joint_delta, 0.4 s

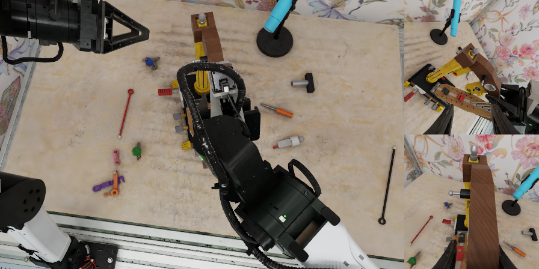R joints 51 90 86 -27 30 14, 348 1 310, 85 27 -45, 32 -95 4, 40. L joints -4 117 148 -87 53 0, 407 139 387, 28 -82 -50, -49 -57 66, 44. Camera 159 1 764, 25 4 -97, 13 -99 -1

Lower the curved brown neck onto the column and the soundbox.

R511461499498518510501 L500500500500500500499
